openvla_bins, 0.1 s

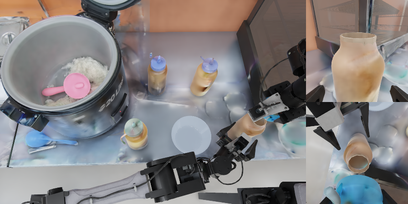R 364 28 641, -2 41 91, -37 -85 37, 56. L 333 116 768, 70 -67 25, 71 64 -29, 92. Camera 885, 2 -40 -92

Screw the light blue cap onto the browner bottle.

128 128 128 128 128 128 44 130 128 130 128 127 127 255
